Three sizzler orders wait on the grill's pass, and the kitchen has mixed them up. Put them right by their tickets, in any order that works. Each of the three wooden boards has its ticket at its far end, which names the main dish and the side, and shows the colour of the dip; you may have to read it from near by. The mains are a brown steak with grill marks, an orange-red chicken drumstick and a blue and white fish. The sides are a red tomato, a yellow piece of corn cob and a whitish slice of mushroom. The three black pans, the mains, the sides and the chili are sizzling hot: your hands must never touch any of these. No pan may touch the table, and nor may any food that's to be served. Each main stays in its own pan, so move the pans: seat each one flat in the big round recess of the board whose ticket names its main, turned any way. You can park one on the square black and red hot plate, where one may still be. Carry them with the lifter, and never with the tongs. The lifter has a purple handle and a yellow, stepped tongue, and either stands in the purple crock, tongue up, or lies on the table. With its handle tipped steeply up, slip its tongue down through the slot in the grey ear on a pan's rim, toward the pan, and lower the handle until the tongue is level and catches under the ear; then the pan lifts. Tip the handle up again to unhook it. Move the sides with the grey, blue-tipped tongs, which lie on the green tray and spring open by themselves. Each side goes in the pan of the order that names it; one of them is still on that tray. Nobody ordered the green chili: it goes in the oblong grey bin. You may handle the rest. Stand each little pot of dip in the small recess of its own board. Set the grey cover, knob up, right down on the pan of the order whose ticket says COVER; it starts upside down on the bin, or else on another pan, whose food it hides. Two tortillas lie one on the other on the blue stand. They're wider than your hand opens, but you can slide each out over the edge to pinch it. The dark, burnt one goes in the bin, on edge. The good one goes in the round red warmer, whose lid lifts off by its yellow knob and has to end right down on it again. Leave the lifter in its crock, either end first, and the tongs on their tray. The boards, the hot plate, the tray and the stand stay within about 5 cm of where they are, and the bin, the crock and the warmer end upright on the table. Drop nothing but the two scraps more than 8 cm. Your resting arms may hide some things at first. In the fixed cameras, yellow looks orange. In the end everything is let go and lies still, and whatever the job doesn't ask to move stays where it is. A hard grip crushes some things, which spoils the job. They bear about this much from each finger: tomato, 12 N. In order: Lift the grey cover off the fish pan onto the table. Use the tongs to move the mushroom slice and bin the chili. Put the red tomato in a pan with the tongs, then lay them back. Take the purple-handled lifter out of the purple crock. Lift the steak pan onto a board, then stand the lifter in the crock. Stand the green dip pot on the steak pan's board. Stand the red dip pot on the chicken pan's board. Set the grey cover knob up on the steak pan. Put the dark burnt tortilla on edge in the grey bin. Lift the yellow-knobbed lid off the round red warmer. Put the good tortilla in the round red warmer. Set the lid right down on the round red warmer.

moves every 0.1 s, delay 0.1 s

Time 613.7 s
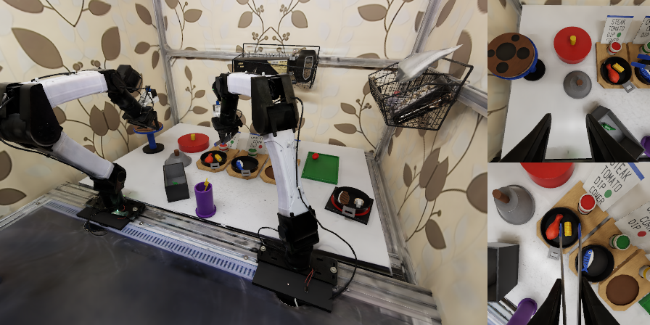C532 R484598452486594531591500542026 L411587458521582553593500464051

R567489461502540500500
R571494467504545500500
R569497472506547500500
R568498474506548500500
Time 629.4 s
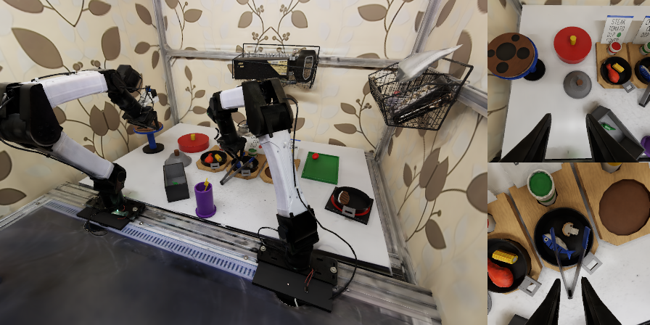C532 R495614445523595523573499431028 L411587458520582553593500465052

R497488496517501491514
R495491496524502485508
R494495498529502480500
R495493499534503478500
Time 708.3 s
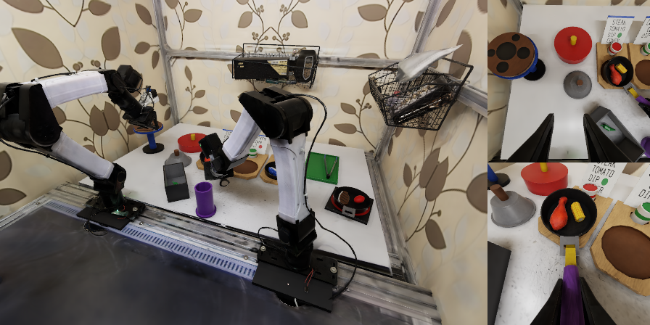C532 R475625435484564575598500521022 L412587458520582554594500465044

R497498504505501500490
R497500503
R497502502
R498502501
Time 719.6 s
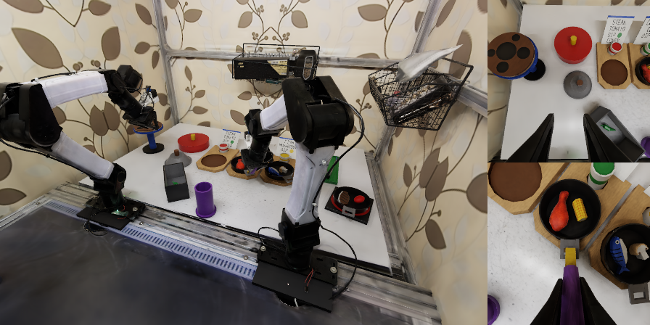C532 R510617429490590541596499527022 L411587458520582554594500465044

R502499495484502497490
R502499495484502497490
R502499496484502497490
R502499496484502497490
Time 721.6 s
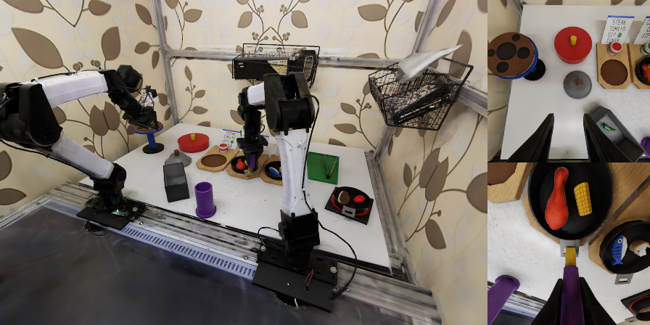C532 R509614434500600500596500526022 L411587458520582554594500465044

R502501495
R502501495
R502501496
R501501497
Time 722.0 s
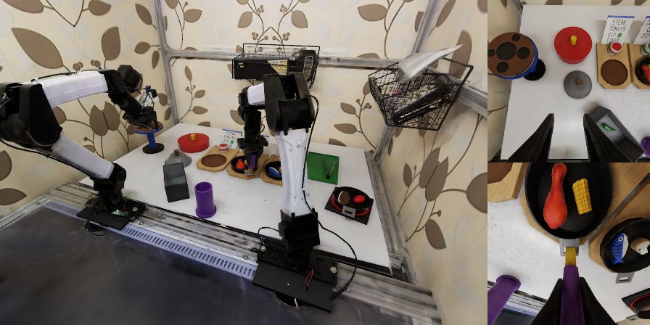C532 R509614433500600499597500525022 L411587458520582554594500465044

R501501498
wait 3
R500498499
R500496500
R501487498501499500490
R501478497503499501490
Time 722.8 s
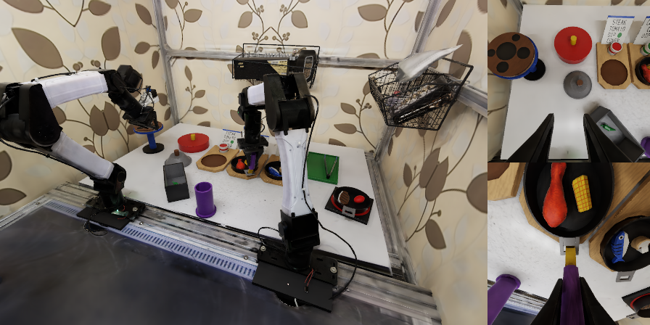C532 R509614433500600498597500525022 L411587458520582554594500465044

R501473497503499501490
R501467496503499501490
R501462497503500501490
R501460497503500501490
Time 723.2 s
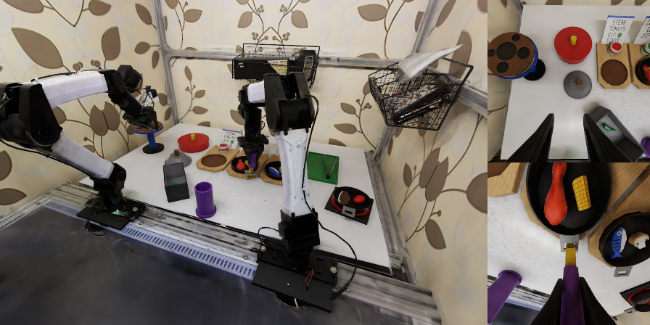C532 R510611432501600496597500525022 L411587458520582554594500465044

R510459488504503501490
R520459478505506501490
R538464462504511501490
R551471450503515500490
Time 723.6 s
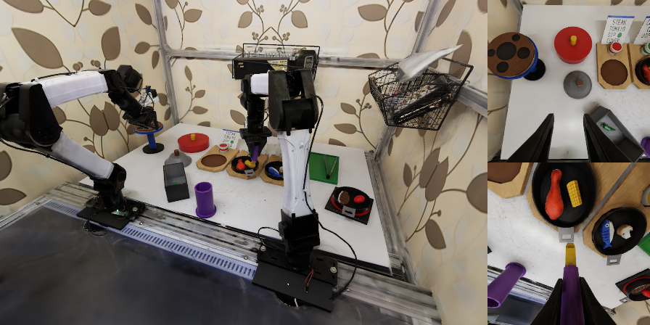C532 R513602429500600498598500521022 L411587458520582554594500465044

R558479443502518500490
R558484443502519500490
R556488445502519500490
R556490446502518499490
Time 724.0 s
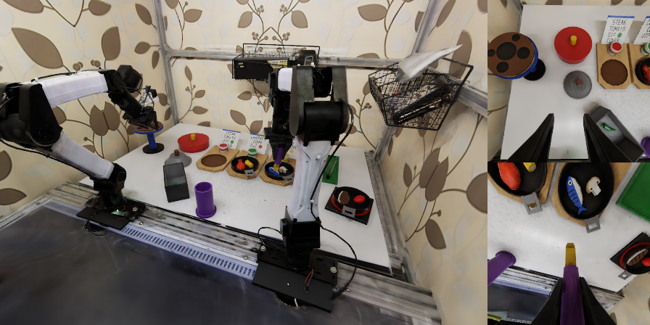C532 R533596412500600499600500499022 L411587458520582554594500465044

R555494446502516499490
R555496445502515499490
R555499444501514499490
R555501445501512498490
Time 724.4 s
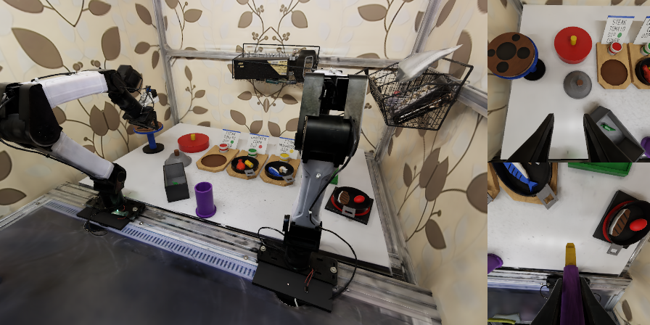C532 R553594394500600500596500472022 L411587458520582554594500465044

R552507449499510499490
R549511453498507501490
R539513466498503500490
R531514479500499500490
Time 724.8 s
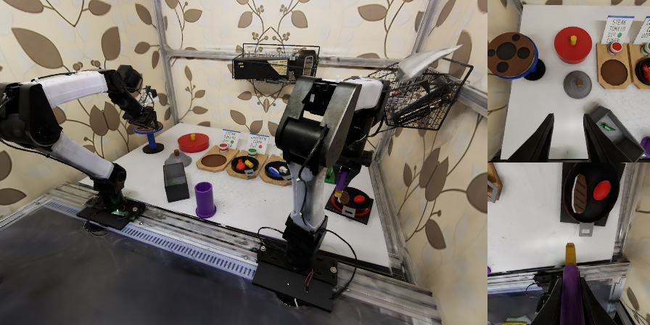C532 R572596377498600498587500451022 L411587458520582554594500465044

R520517494501495499490
R515518503502494498490
R511519507502495497490
R511518509502496497490
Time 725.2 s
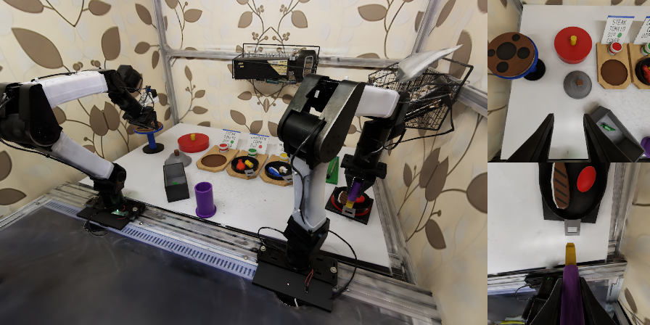C532 R578601373496600496587501450022 L411587458520582554594500465044

R510515508502497497490
R510513508502497497490
R509511508502497497490
R500500500500500500490
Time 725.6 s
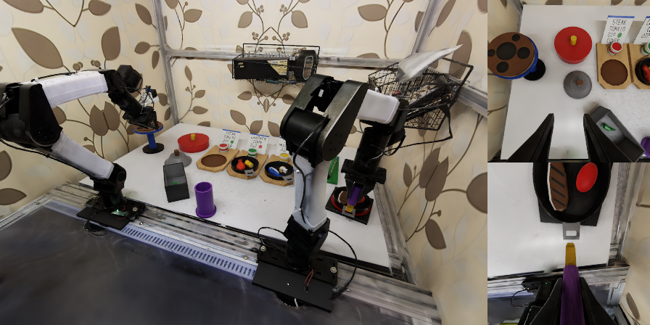C532 R579605373496600496587502450022 L411587458520582554594500465044

R500500500
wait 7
R500493500502500497490
R500487500504500494490
R499482499507500491490
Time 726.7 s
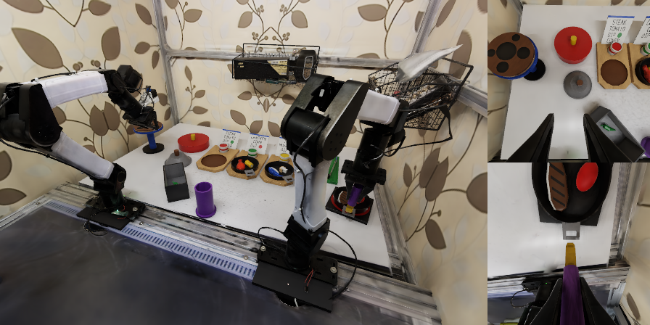C532 R579605373496600496587502450022 L411587458520582554594500465044

R498478498509500489490
R494483496510498491490
R490492494510496494490
R493506497507495500490
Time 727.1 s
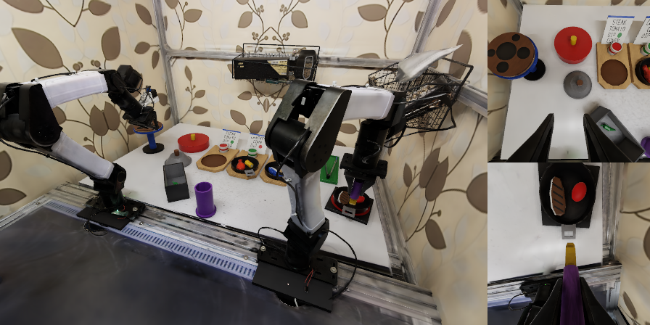C532 R578599372507600505586496450022 L411587458520582554594500465044

R497516502504495503490
R504519508503496503490
R507519510503497501490
R509515511504497499490
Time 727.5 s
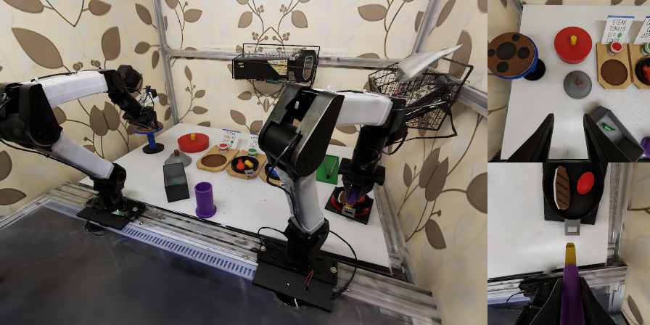C532 R576602370503600506588500452022 L411587458520582554594500465044

R510513511504498498490
R509511511504498498490
R508511509503498499490
R506509508503498499490
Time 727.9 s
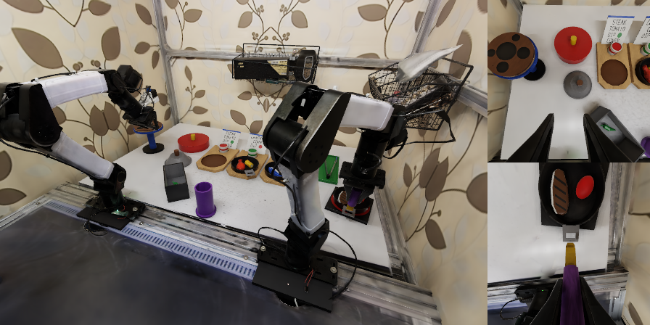C532 R578605372504600507588500453022 L411587458520582554594500465044

R505507507503499499490
R503505507503499499490
R502504506503499499490
R501504505
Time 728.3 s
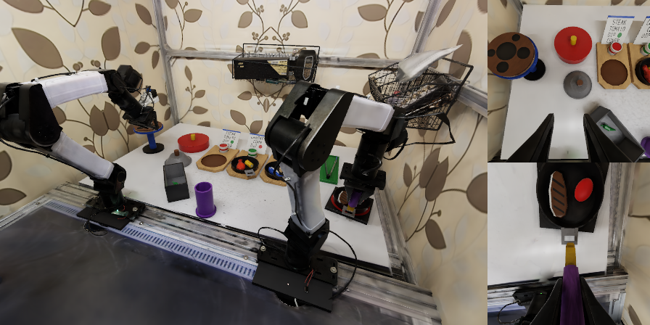C532 R579607373505600507588499453022 L411587458520582554594500465044

R501504504
R501504504
R501503504
R501501503
R501500502
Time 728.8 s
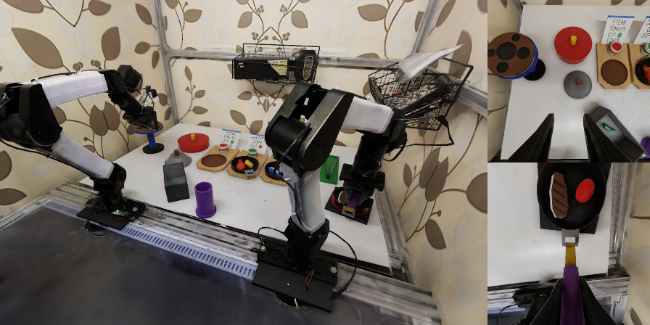C532 R579608373504600508588500453022 L411587458520582554594500465044

hold
hold
hold
hold
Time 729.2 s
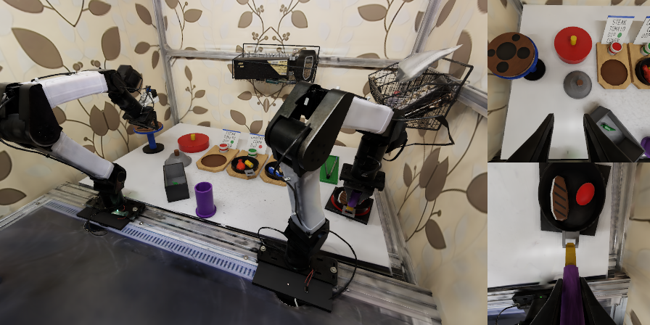C532 R579608374505599509588500453022 L411587458520582554594500465044

R499501500
R499503500499501501490
R500505500
R501507500499503501490
R502510501499504500490
R502511502500504500490
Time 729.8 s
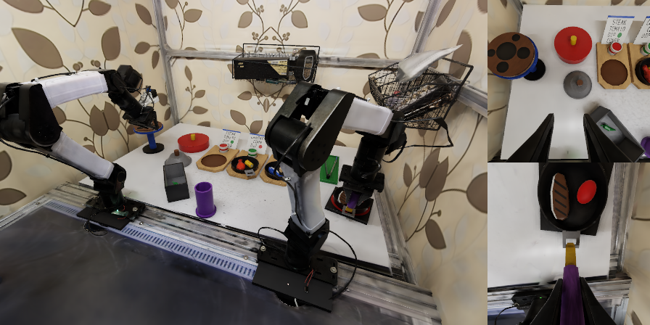C532 R579609374504600509588501453022 L411587458520582554594500465044

R503510502501503499490
R504508503501503499490
R504507503502502499490
R503506502502502499490
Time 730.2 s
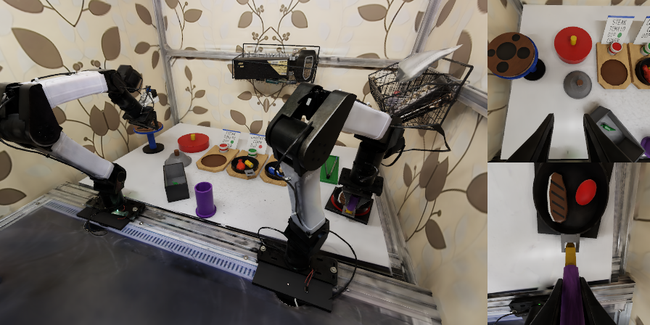C532 R580612374505599510588500452022 L411587458520582554594500465044

R502505501502502499490
R501503501
hold
hold
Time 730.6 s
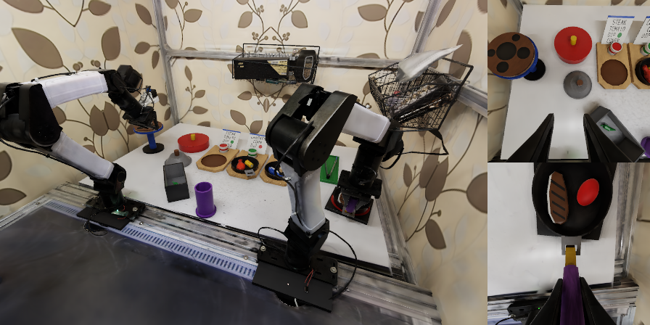C532 R580614375505599511588501452022 L411587458520582554594500465044

R502499501
R501499501
hold
hold
hold
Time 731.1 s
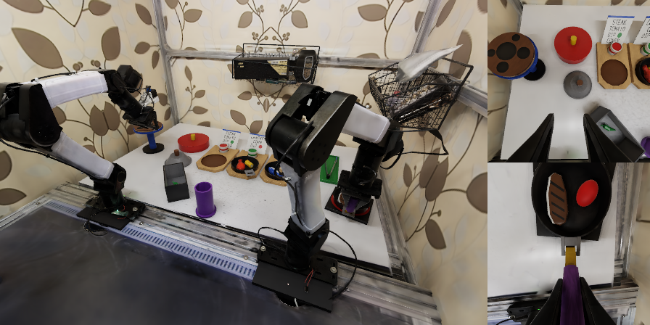C532 R580614375506599512587501451022 L411587458520582554594500465044

hold
hold
hold
R500498500501500499490
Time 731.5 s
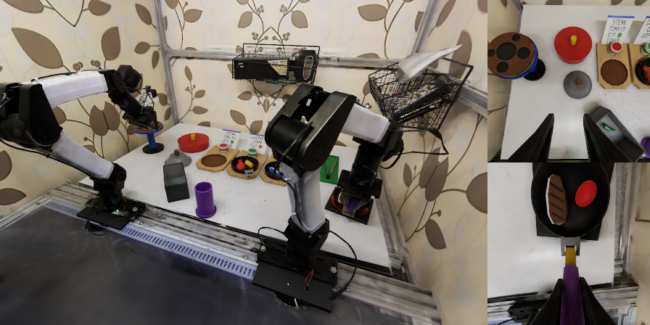C532 R580614375506599512587500451022 L411587458520582554594500465044

R501496500503500497490
R500496500504500496490
R500498499505500497490
R500500498506499496490
R501501498507499496490
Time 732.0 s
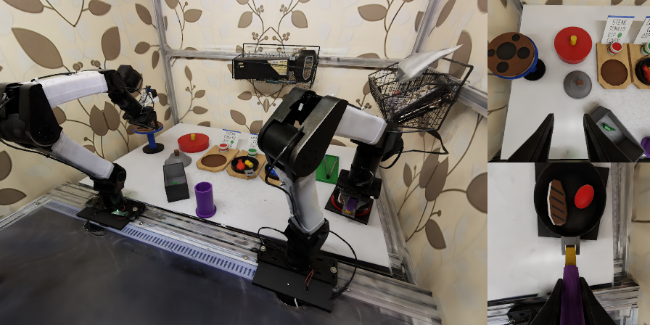C532 R579613374510598516586500449022 L411587458520582554594500465044

R500501499508498495490
R501500500508497494490
R501501500509497494490
R501502500510497493490
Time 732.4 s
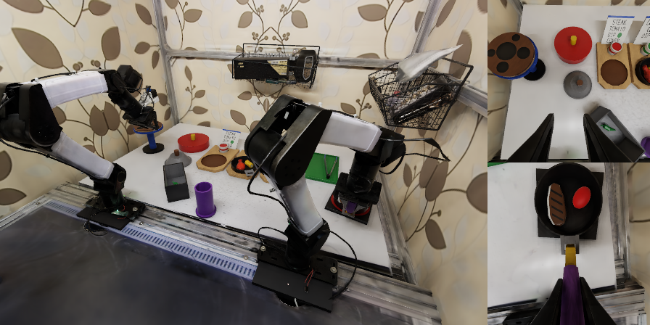C532 R579613373514596524586500448022 L411587458520582554594500465044

R501503500511497493490
R501503500511496492490
R501504501511496492490
R502504501511496492490
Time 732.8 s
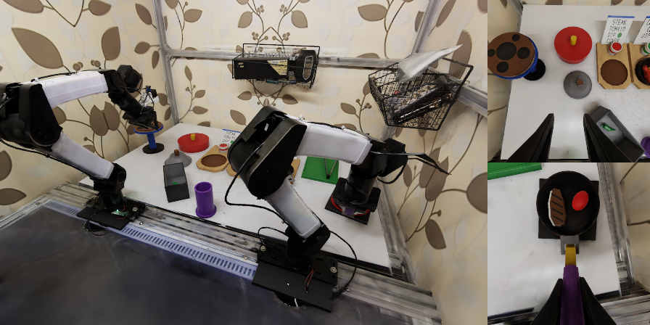C532 R578615372521592534585500447022 L411587458520582554594500465044

R502504502512496492490
R502503502512496491490
R502503503512495491490
R503501504512495490490
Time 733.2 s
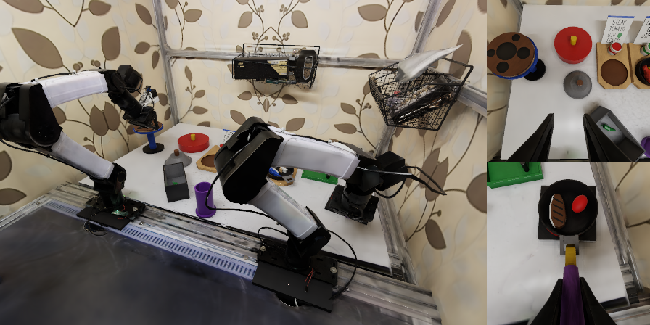C532 R577617370527586544584501446022 L411587458520582554594500465044

R503501505512494490490
R503500505512494490490
R503500505512494490490
R503499505512495490490
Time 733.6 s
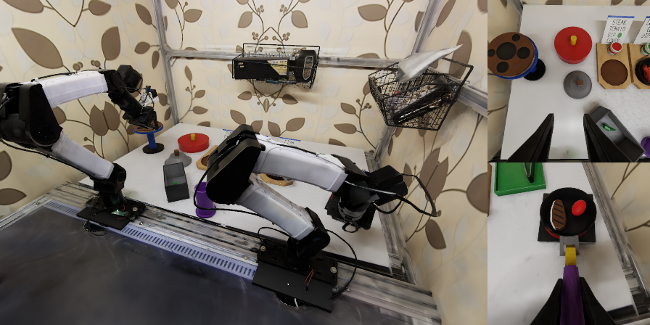C532 R577619369533578553584501447022 L411587458520582554594500465044

R503501505512495491490
R502502505512495492490
R501502505511495492490
R501502505510495492490
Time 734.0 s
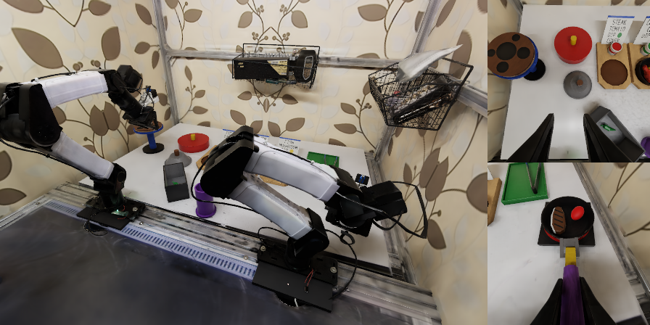C532 R577621369537570561585502447022 L411587458520582554594500465044

R500501504508495492490
R500501504507495493490
R500500503505496495490
R500500503504496496490
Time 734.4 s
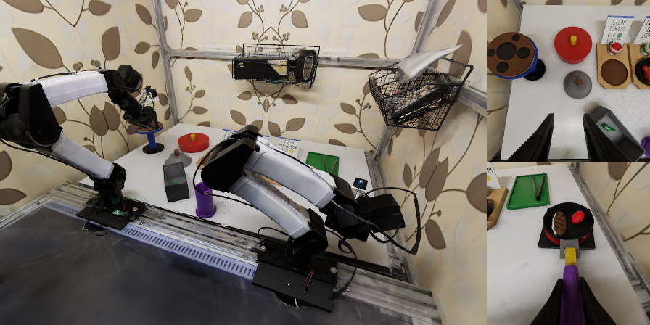C532 R577622370541562567585501448022 L411587458520582554594500465044

R499499503503497498490
R499499503503497498490
R499499503502497499490
R499499503502498499490
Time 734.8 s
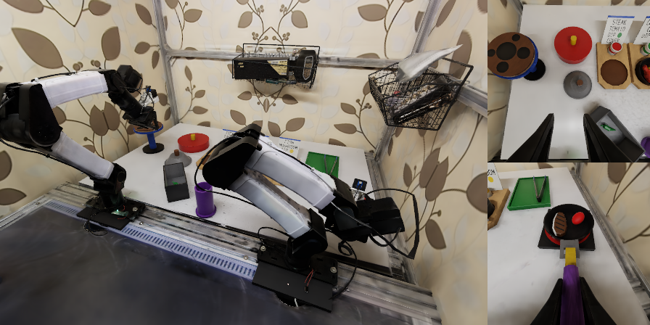C532 R577622370541560568586500449022 L411587458520582554594500465044

R499499503
R500499502
R500498502
hold
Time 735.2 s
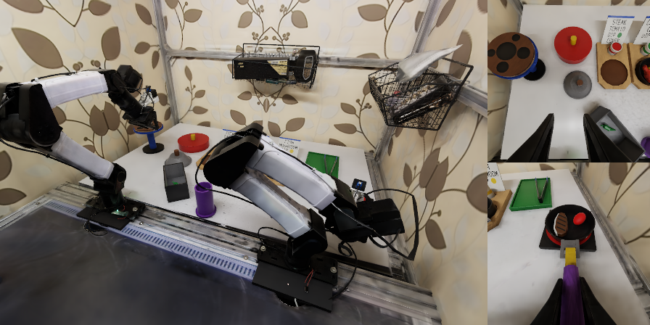C532 R577622370540559570586500450022 L411587458520582554594500465044

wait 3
R502496500500500498490
R502493500500500497490
R502489500500500497490
R502486500
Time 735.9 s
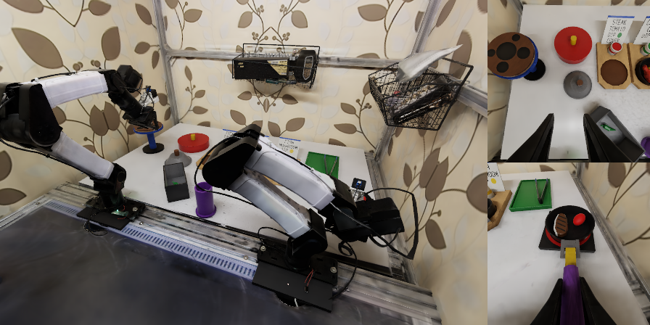C532 R577622370542559569586498450022 L411587458520582554594500465044

R501481500
R502475500
R503471500
R502471500
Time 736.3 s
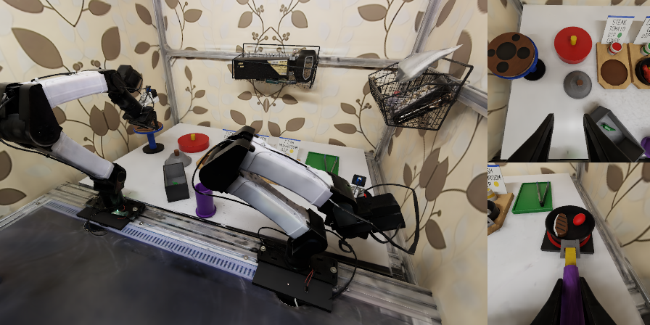C532 R577618370542559569586498450022 L411587458520582554594500465044

R500479500501500501490
R499486501501500503490
R499491501501499503490
R500492501
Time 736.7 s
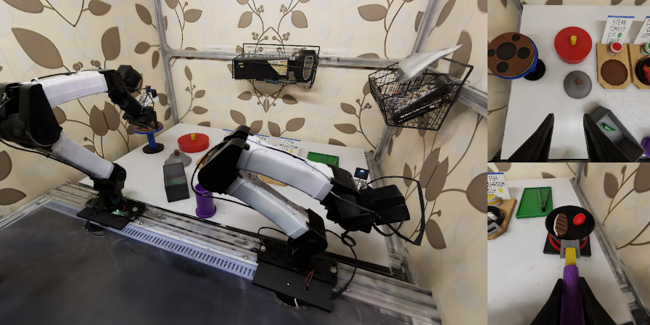C532 R577614370541559569586499450022 L411587458520582554594500465044

R502491500
R503490500
R504490500
R503492500
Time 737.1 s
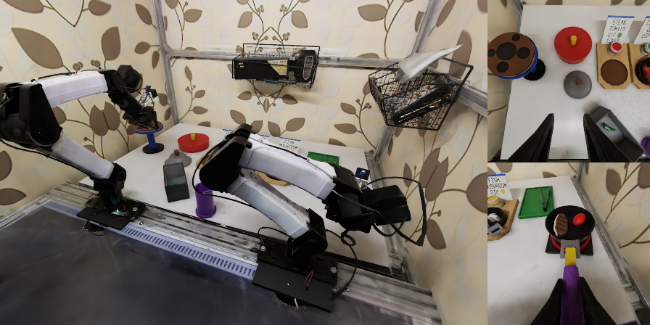C532 R577613370540560570586501450022 L411587458520582554594500465044

R501496500
hold
hold
hold
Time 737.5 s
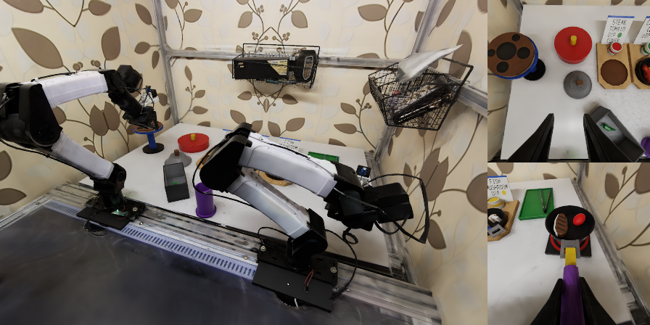C532 R577612370540559570587500450022 L411587458520582554594500465044

hold
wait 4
R499495502500500498490
R498490505500499496490
R494483511500497496490
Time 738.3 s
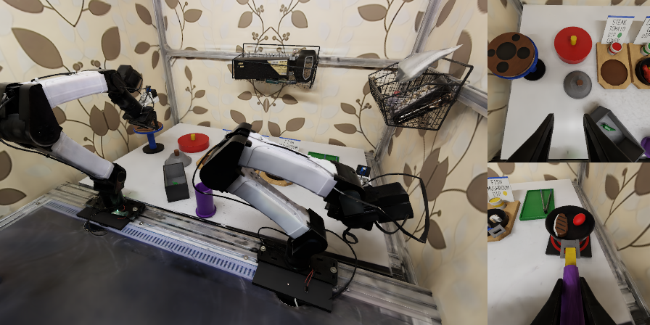C532 R577611370540559570587499451022 L411587458520582554594500465044

R490480516500495499490
R485474522500493502490
R483472525500493503490
R480473527499494503490
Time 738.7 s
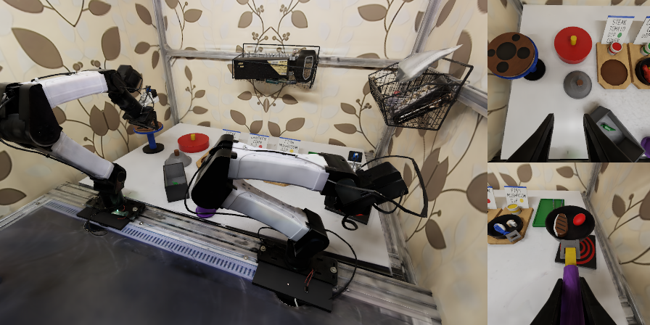C532 R573603377534555576592496462022 L411587458520582554594500465044

R480476528499495504490
R481486529497497505490
R486492531496498505490
R488496534497500501490
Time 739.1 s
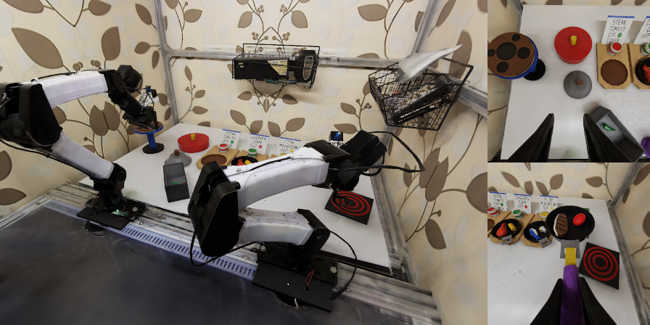C532 R560596389514557581598501482022 L411587458520582554594500465044

R492495538498502498490
R492493540501503495490
R493490543504504494490
R492487544506505494490
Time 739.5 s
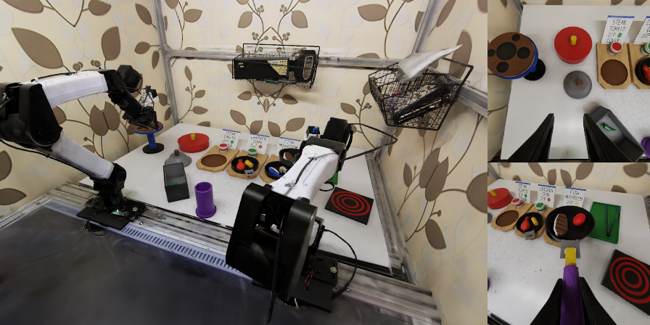C532 R547598399497563577600506500022 L411587458520582554594500465044

R489484545508504493490
R485481546510504494490
R482476547512504494490
R479473548514504494490
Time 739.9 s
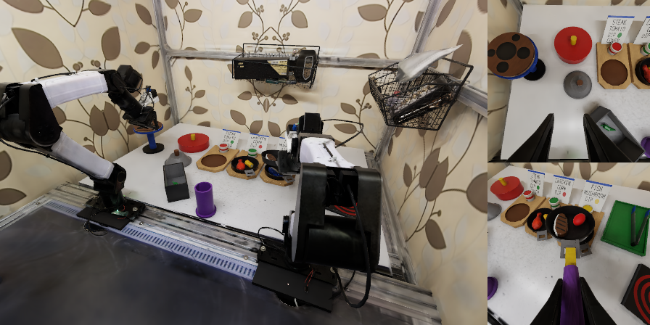C532 R535601409488568572599506511022 L411587458520582554594500465044

R477473549514504495490
R474474548515504496490
R473475548516504497490
R470479544516503498490
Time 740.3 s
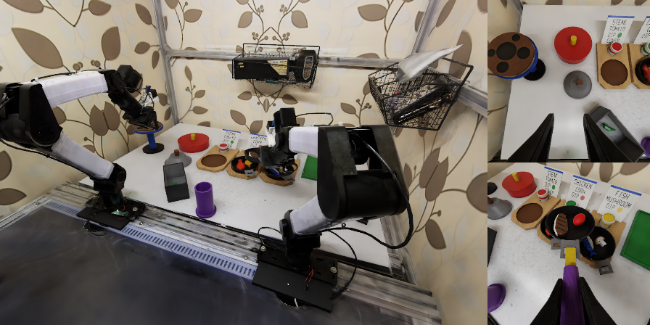C532 R522602418483569570598504520022 L411587458520582554594500465044

R468482542515503499490
R466485539515504500490
R463487538515504500490
R462489536516504501490
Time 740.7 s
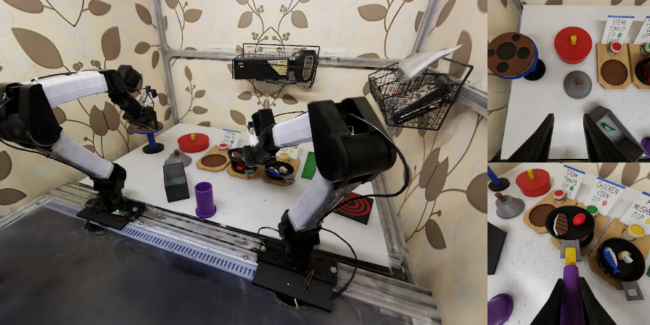C532 R507606425477569568595503530022 L411587458520582554594500465044

R461490535516504501490
R460490535516504502490
R459490536516504503490
R461489535516505503490
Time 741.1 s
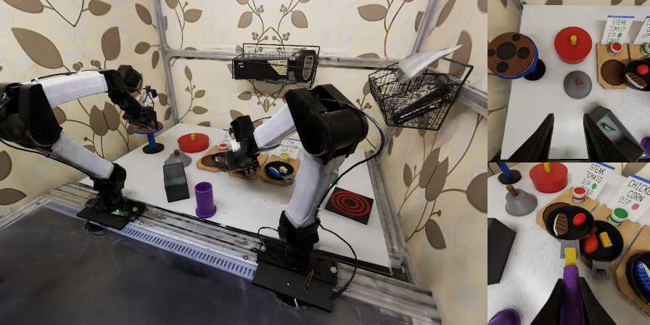C532 R491613429472569566593502537022 L411587458520582554594500465044

R465492532515505503490
R478494527514507503490
R489494525514508503490
R498493523513509503490
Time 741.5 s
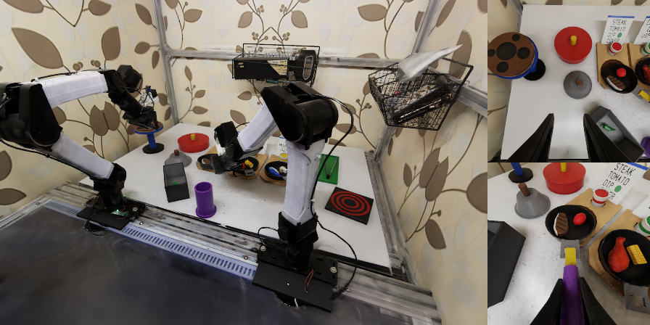C532 R479618433468568566591502542022 L411587458520582554594500465044

R502496519512509503490
R504498516511509502490
R506500513510509501490
R507500510509509500490
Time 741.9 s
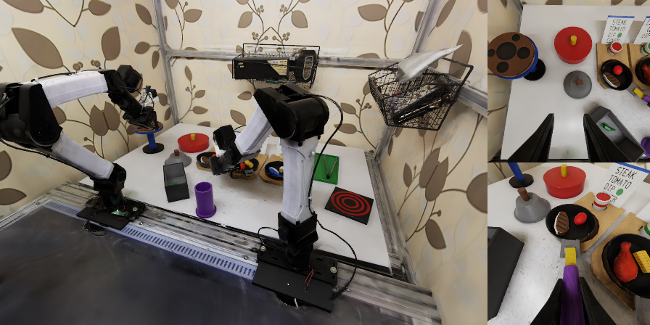C532 R477620436467565569591503542022 L411587458520582554594500465044

R509500508508509500490
R509498507508509500490
R510496507508508499490
R510496507507508499490
